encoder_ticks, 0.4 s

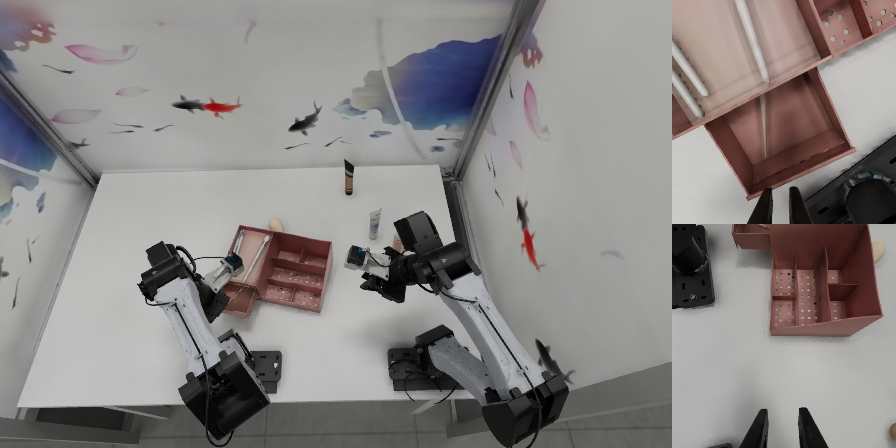R joints 23 50 53 -68 -31 -47, 136 -76 206, 14 63 -77, 98 -21 0, 21. L joints 34 52 44 -78 14 74, 125 267 121, 18 -16 -97, -64 -77 0, 13. Camera -191 -20 990, 52 1 -85, -2 -100 -2
2313,2614,2656,1277,1695,1510,21,2440,2645,2551,1156,2204,2887,13

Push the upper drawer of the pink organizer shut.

2313,2614,2656,1277,1695,1510,22,2514,2688,2559,1133,2223,2980,11
